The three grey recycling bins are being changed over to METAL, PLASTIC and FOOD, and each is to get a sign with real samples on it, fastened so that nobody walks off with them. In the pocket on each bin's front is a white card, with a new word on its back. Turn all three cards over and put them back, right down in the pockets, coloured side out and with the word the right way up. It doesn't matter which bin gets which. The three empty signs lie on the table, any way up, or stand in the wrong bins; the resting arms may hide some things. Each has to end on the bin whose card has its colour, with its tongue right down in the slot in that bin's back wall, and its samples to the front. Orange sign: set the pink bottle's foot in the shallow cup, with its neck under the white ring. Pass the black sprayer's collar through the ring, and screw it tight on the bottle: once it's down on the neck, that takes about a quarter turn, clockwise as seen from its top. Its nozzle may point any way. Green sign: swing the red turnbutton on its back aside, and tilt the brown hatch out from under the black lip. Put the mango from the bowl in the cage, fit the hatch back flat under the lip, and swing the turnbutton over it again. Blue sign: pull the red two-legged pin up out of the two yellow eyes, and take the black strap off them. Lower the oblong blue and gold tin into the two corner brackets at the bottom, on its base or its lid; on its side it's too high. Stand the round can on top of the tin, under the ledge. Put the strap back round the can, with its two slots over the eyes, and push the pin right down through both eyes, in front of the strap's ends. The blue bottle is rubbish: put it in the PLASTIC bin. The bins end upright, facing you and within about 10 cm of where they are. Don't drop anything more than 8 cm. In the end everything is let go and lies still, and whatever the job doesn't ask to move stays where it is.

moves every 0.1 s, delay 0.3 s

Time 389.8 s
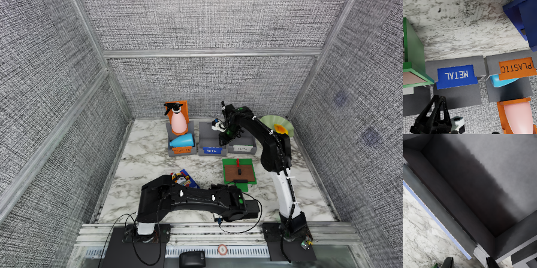C549 R529687396469595499577525559025 L513682330480559578402483487025

R516480504497529498500
R516479503497529498500
R517478503498529498500
R517478504498529499500
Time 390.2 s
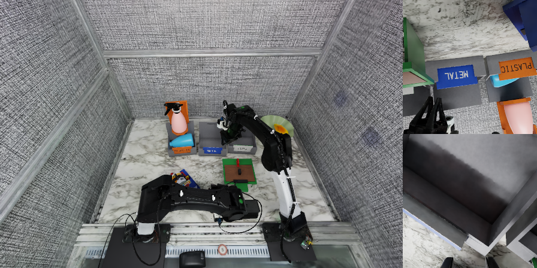C549 R532687398473596500590525535025 L513682330480559578402483487025

R518477505499529499500
R518477504499529499500
R517478503499529499500
R517478503498529498500
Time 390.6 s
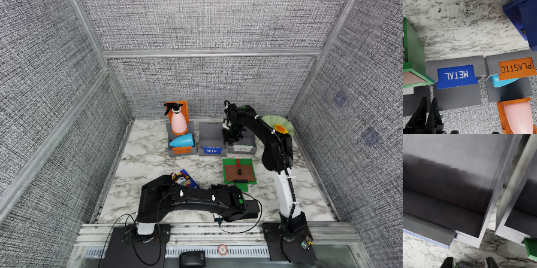C549 R536687399476597501597524507025 L513682330480559578402483487025

R517479503498529498500
R518479503498529498500
R518483503497529498500
R518485503497529497500
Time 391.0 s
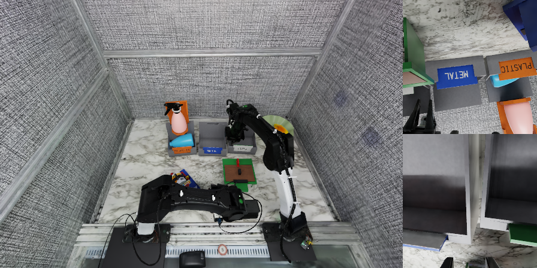C549 R539686399479598502596521483025 L513682330480559578402483487025

R518486503497529497500
R518490502496529497500
R519495502495529496500
R519497502495530496500
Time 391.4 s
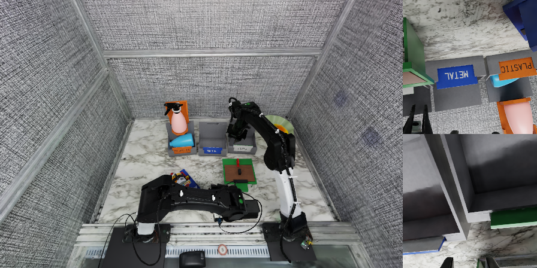C549 R543683401481598504589519457025 L513682330480559578402483487025

R519500502495530496500
R520502501495530496500
R520503501495529496500
R520504501495529495500
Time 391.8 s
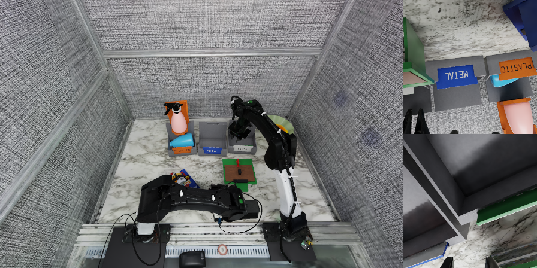C549 R548682401484599504571514431025 L513682330480559578402483487025

R519505500495529495500
R519506500496529495500
R519506500496530495500
R520508500496530494500
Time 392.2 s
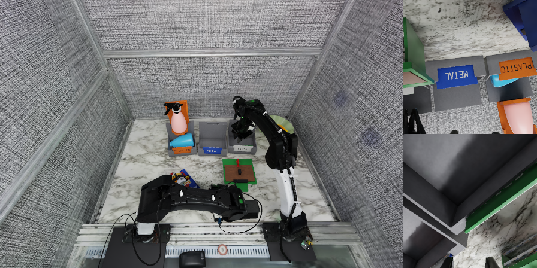C549 R553683402487599503550509414025 L513682330480559578402483487025

R521507500497530494500
R517507500497522495500
R517507499498520495500
R516504501499519495500
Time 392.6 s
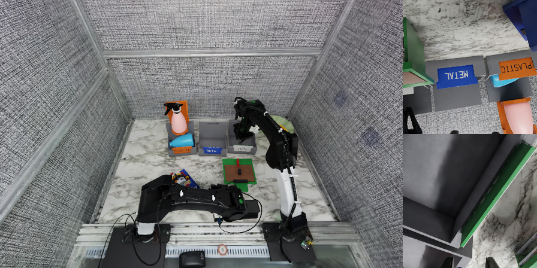C549 R557685401491600502526504403025 L513682330480559578402483487025

R516505500499518495500
R516502501499519495500
R516503500499520495500
R516503500499520495500
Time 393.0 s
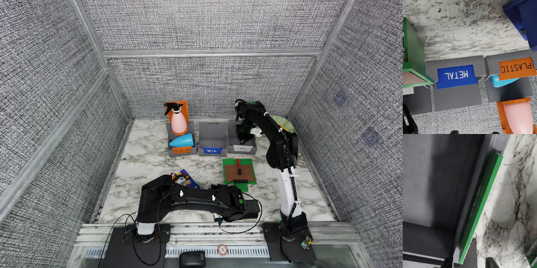C549 R559687401493600501511502401025 L513682330480559578402483487025

R515503500499514496500
R512501500499509496500
R510500500500505497500
R509500500500503497500
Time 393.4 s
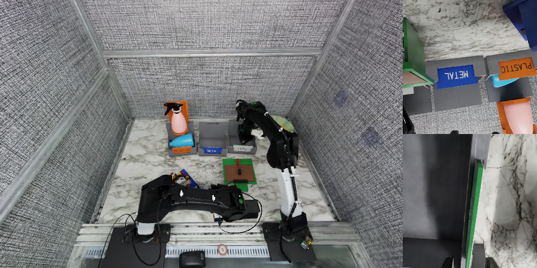C549 R562688400495600501493500400025 L513682330480559578402483487025

R509500500500502497500
R509500500500501497500
R508499499500501497500
R506499499
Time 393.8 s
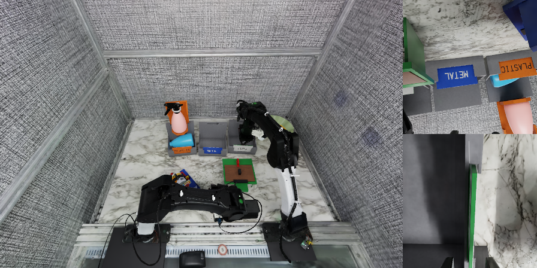C549 R562688401496600501490501401025 L513682330480559578402483487025

R503499499
R501498499
R500498498
R500498498
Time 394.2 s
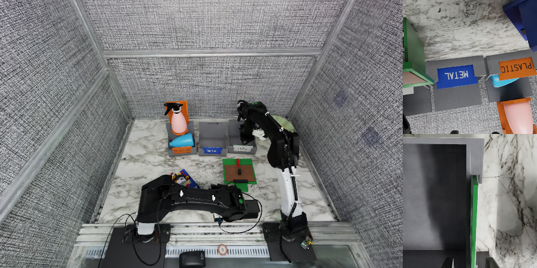C549 R564689401498600501489501401025 L513682330480559578402483487025

R500498498
R500498499
R499498499
hold
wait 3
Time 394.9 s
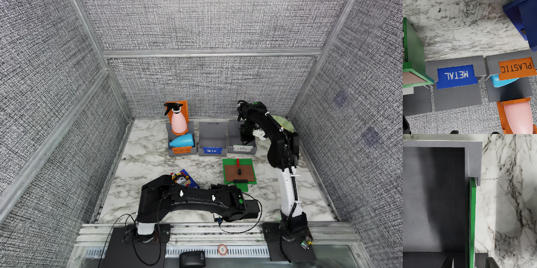C549 R564689400499600500489500401025 L513682330480559578402483487025

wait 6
R499505501
R499511501
R499515501
R499512501
R499508503
R499507503
R499508502
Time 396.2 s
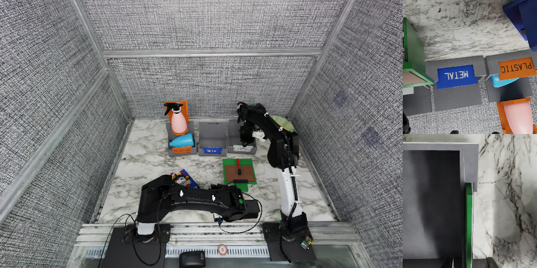C549 R564692400500600499489498401025 L513682330480559578402483487025

R498508501
R498507502
R498506502
R499503503
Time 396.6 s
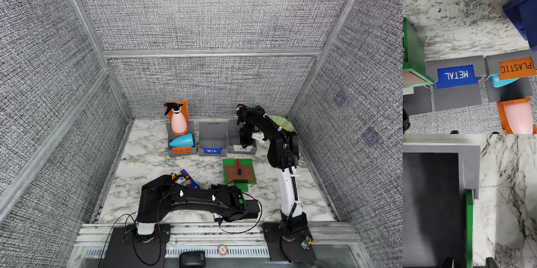C549 R565696400500600499489499401025 L513682330480559578402483487025

R499500502
hold
hold
hold
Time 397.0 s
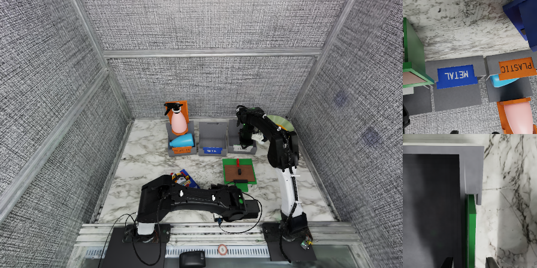C549 R564697400499600500489500401025 L513682330480559578402483487025

hold
hold
hold
hold
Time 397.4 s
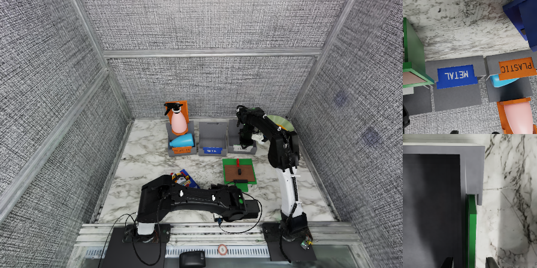C549 R564696400499600501489501401025 L513682330480559578402483487025

R499501500499500500475
R499501499499500500475
R499500500499500500491
hold
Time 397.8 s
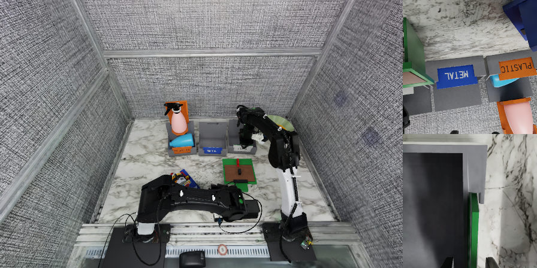C549 R564696400499600501489501401007 L513682330480559578402483487025

hold
hold
hold
R500502501
R500504501
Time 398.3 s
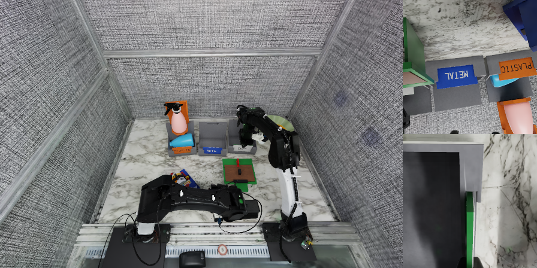C549 R564696400499600501489500401004 L513682330480559578402483487025

R500505501
R500504501
R500504501
R500504501
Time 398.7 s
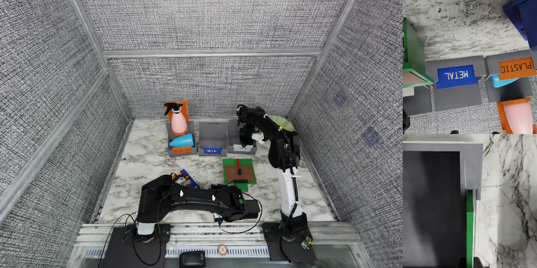C549 R564696400499600500489500401004 L513682330480559578402483487025

R500504501
R500502501
hold
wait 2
R500495501 L505499508498501493500
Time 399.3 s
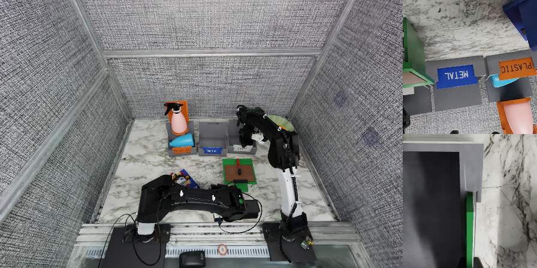C549 R564696400499600500489500401004 L513682330480559578402483487025

R500490501 L510497516496501485500
R500486501 L514495522494501478500
R500482500 L516491525493501473500
R500479500 L521490524493503470500
R501478499 L524492522492504470500
R501475499 L527492522492505470500
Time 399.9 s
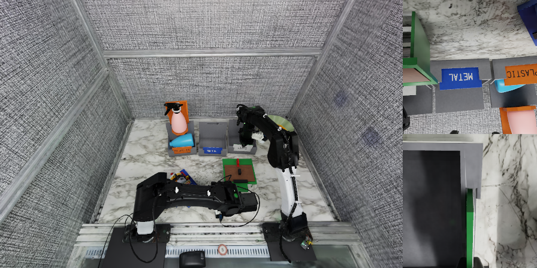C549 R564693400499600500489499401004 L516682337489565575401499487025

R501474498 L529490523493505469500
R500475495 L530489522493506468500
R499477492 L531486522494506467500
R501486489 L532484522494506466500
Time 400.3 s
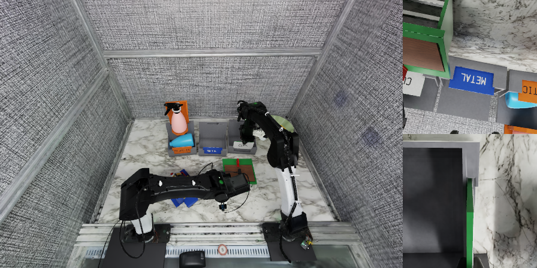C549 R564686401499600501489501401004 L520682344505571570403521486025

R502492486496500499497 L532481522494506466500
R501487479 L532479522495506465500
R500481472498500500497 L532477522495506465500
R501479471504498502497 L532475522496506464500
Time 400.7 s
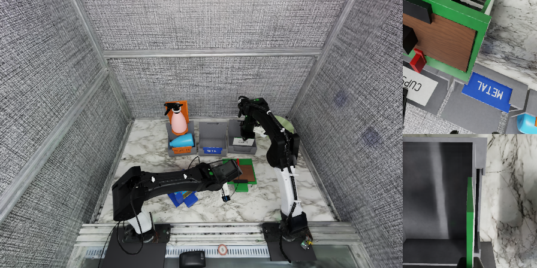C549 R564683401498600503488502401004 L525682351524573565411543485025

R500473477512496504497 L532473522496506464500
R500472488521495507497 L532472522496506463500
R498475498526494509497 L532472522496505463500
R497481503527493510497 L532473523496505463500
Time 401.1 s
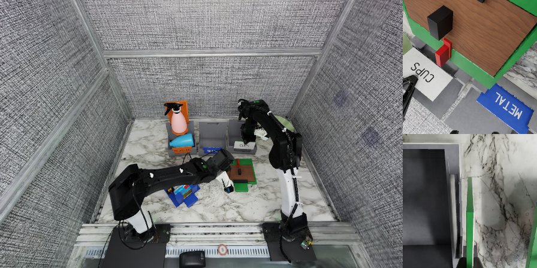C549 R565681393498600503489503401004 L531681358542568560424563482025

R496483507528492510497 L531477523495506464500
R495483509529491510497 L530478522495506464500
R495481509530490510497 L529476522495506464500
R496479509531491511497 L528472521496506464500
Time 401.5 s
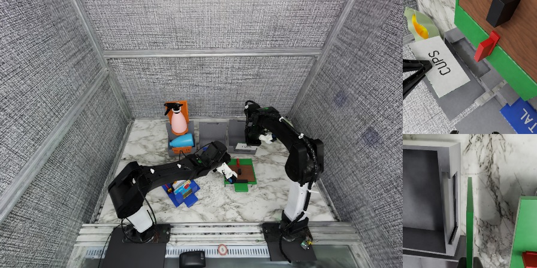C549 R566679389492598520492520402004 L537678365558559556441578479025

R498477510531491511497 L527470521496505463500
R497476510531491510497 L525468521497505464500
R496475510530491510497 L523468520498505465500
R495477510525492508497 L518468515499505471500
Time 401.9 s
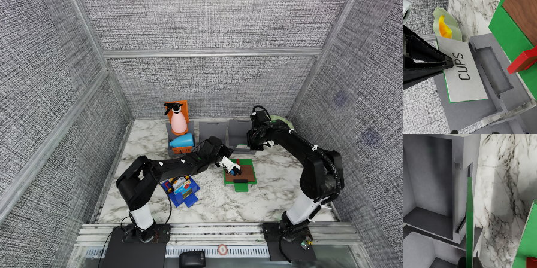C549 R567678387481588544495544410004 L544677373573544551466590472025

R496476509526492508497 L513467508502505478500
R496475507528491508497 L510465504504504483500
R497476503530491508497 L508467502505504486500
R497472504532490509497 L506472502505503489500
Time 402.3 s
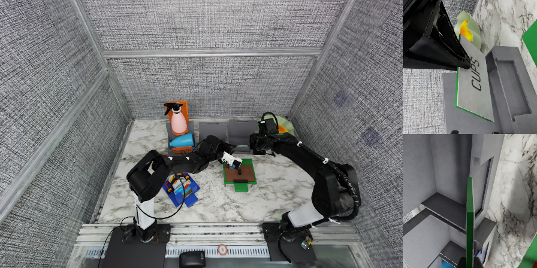C549 R567676388474578557496558419004 L548676377580534549481592466025

R496468506534490509497 L505475502505503491500
R496467506535490509497 L504476503504502491500
R495465504535490509497 L503479503504502492500
R495463503536490509497 L502482503504501494500
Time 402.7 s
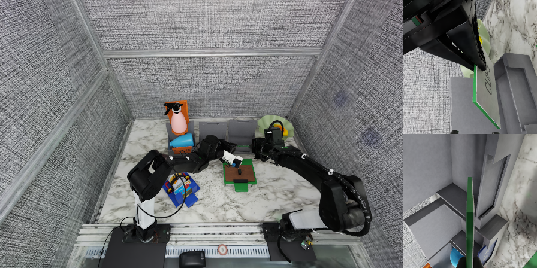C549 R568677385464561571494574434004 L549673376583529548486594467025

R496461502537490509497 L502488502503501496500
R496459501538489508497 L501493501
R495460501531491506497 L501498500
R493463502524493504497 L500501500
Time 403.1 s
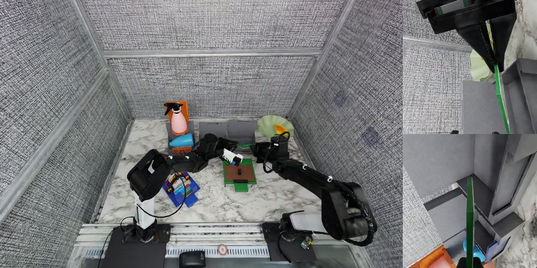C549 R569677385457543579490585449004 L550669377585523547491595470025

R493468501518494502497 L499502500
R495476499513496501497 L499503500
R496484497509497500497 L499503500
R497487496507497500497 L499502500
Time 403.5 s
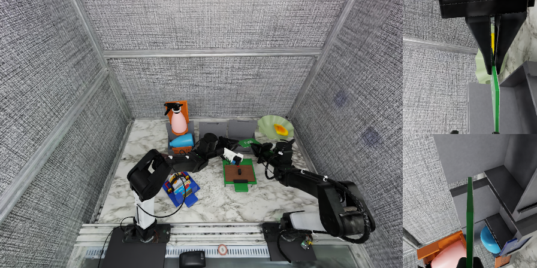C549 R569670386451524584488593466004 L550667377586521547492595471025

R498489497506498500497 L499502500
R499490498505498500497 L499502500
R500492499504499499497 L499502500
R500494499 L499502500
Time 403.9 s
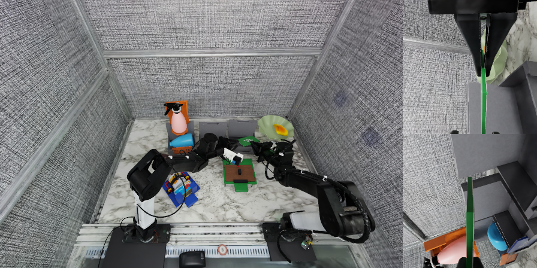C549 R568669385449520584488595470004 L550667377586521547492595471025

R500498499 L499502500
L499502500
R500502500 L499502500
R500503500
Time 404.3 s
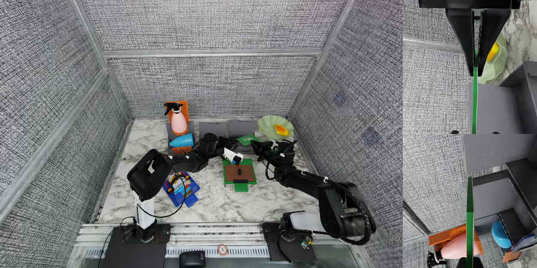C549 R568666385449517584488596473004 L550667377586522547492595471025

R500502500
R500502500
R500502500 L505501503
R500502500 L510502505
R500502500 L514502507
R501502500 L513502505
L511502504
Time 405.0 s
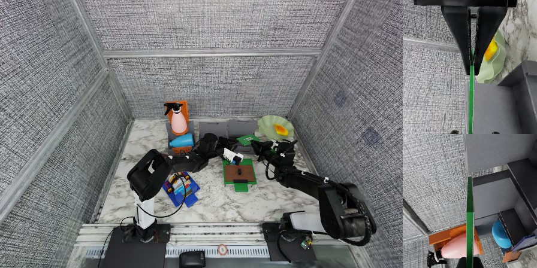C549 R568666385449517584489596473004 L550668378585522547492595471025

L511501502
L513501503
L514501502
L515502502
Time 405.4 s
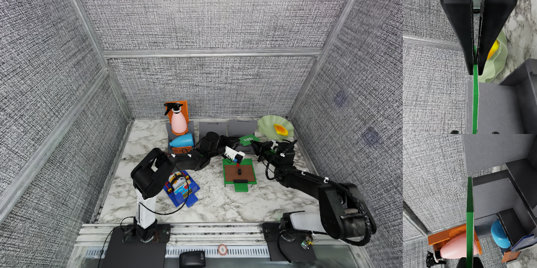C549 R568667385449518584489596473004 L552668381585522548492595471025

L513502500
L510502499
L507502497
L507502497
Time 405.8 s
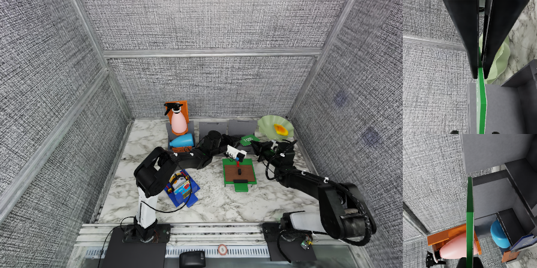C549 R568667385449518584489595472004 L555668382585522548492595471025

L507501497
L506501497
L504500498
hold
hold
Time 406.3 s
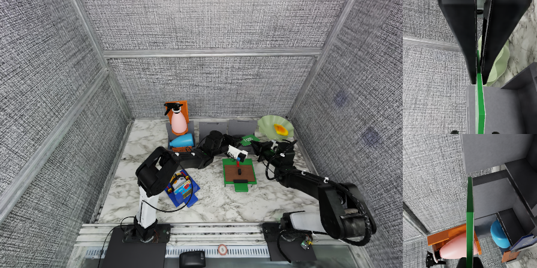C549 R568667385449518584489595472004 L556669382585522548491595471025

hold
L500501500500500499475
L500500500500500499475
L500500500500500499492
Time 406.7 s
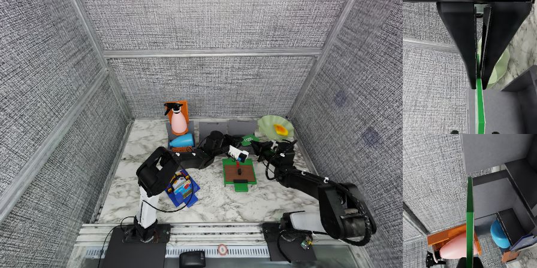C549 R568667385449518584489595472004 L557669382585522548491595471017

hold
hold
hold
hold
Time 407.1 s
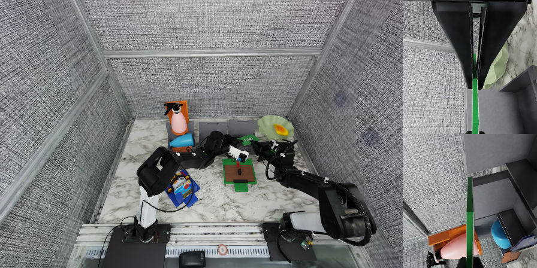C549 R568667385449518584489596473004 L557669381585522547492595470003

hold
hold
hold
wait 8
R499501500500500501540
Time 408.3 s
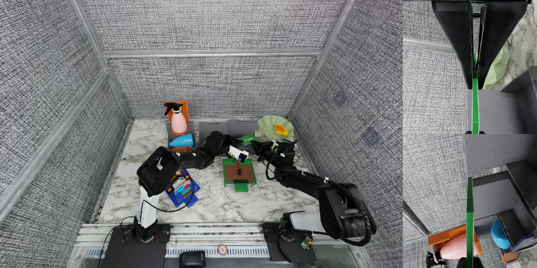C549 R568667385449518584489596473004 L557669381585522547492595471003

R500501500500500501540
R500501500500500501540
R500501500500500501533 L499503499
R499501500500500500526 L499504499
R499501500500500500511 L499504499
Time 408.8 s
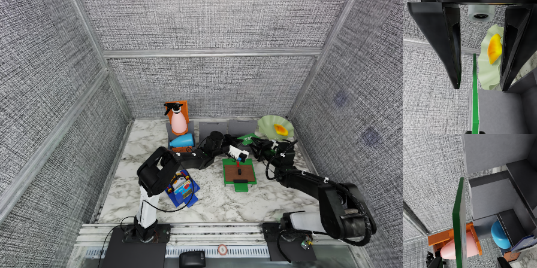C549 R568667385449518584489596473048 L557668382586520548494596472003

L499504499
L499504499
L499503499
L500502499480496491498
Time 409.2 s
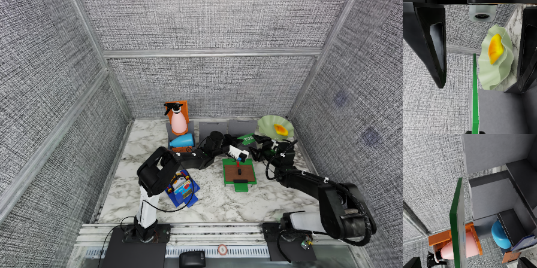C549 R568667385449518584488596473074 L557668382586520548493596472003

L500500499461492480498
L500499500445489470498
L500497501438486465498
L500497500434485463498
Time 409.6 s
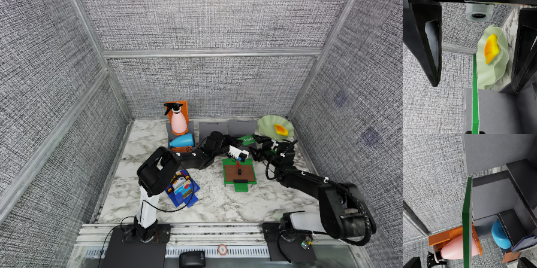C549 R568667385449518584488596473074 L557669381585522547503588452003

L500497500432485462498
L500497501431485462498
L500496501430484461498
L500496501430484461498
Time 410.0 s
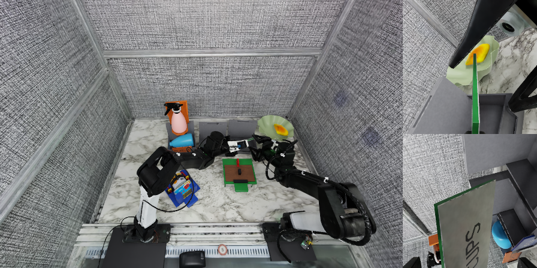C549 R568667385449518584488596473074 L557667382586523546532546417003

L500495501430484461498
L500495501431484461498
L500494501431484461498
L500494501431484461498
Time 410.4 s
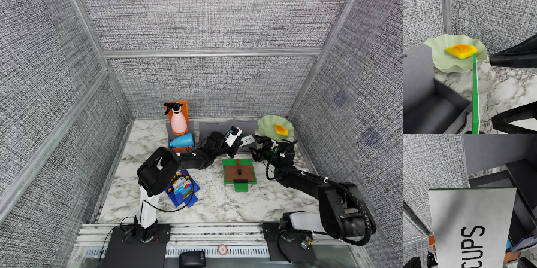C549 R568667385449518584488596473074 L556665384587522545550462422003

L500494501431484461498
L500494501431484461498
L500493501432484461498
L500493501451488472498
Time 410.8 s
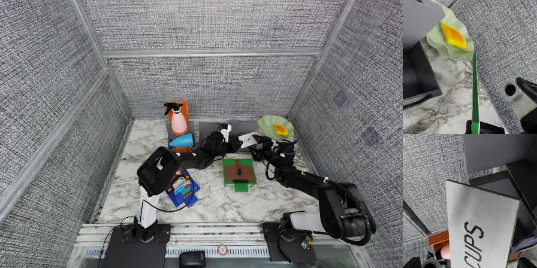C549 R568667385449518584488596473074 L555666386587520545534409476003

L500493501471492482498
L500493501486496491498
L500492501495498495498
R500500500500500500460 L500492501499499497498
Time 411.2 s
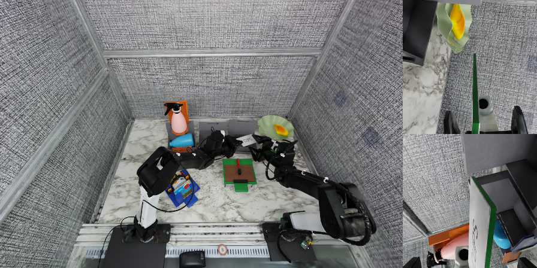C549 R568667385449518584488596473074 L554668387587520546509404525003

R500500500500500500460 L500492501
R500500500500500500460 L500492501
R500500500500500500465 L501492501
R500500500500500500474 L501492501
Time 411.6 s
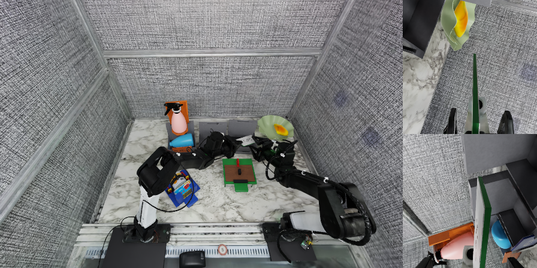C549 R568667385449518584488596473031 L554668387587520546506405530003

R500497501501500500495 L500495500
R501497501 L500496500
R500497501 L500496500
R500497501 L500496500
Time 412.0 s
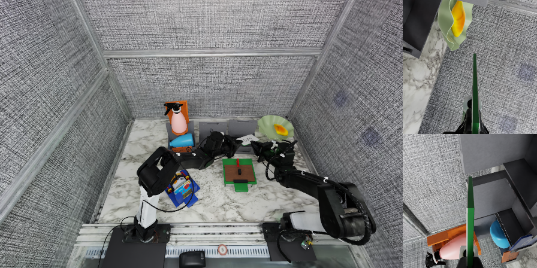C549 R568668385449518584488595472004 L554667387587519546505404529003

R500497501 L500496500
R501497501 L500496500
R500497501 L500496500
L500497501
L500498501
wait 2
